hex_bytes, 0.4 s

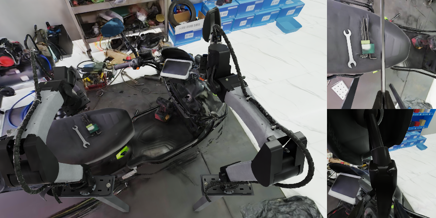R 190 518 595, 11 33 94, 99 -7 -9, 39. L -362 682 461, -7 93 35, 79 -16 59, 5. Camera 950, -1 83 55, 100 1 0

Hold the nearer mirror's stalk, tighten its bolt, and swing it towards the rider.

7EF7F972E80C7FE7F87716BB4E6C37A798C0872FFF
